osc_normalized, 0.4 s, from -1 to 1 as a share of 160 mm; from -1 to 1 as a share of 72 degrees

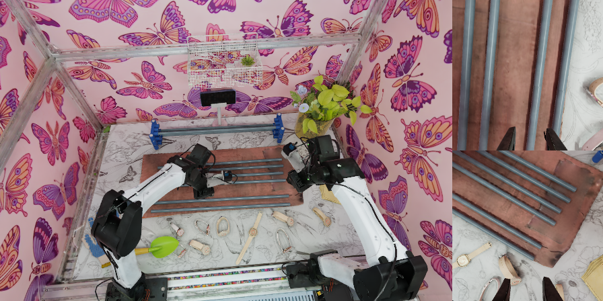R 274 -248 204, 40 23 -89, 48 -88 -1, 29. L 308 37 81, 5 -36 -93, -100 -8 -2, 29. Camera -97 1 943, 56 -4 -83, -8 -100 -1

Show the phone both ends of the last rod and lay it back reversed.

[0.078, -0.090, -0.007, -0.015, 0.000, -0.062, 0.36, 0.116, 0.590, 0.154, 0.015, -0.050, 0.297, 0.37]
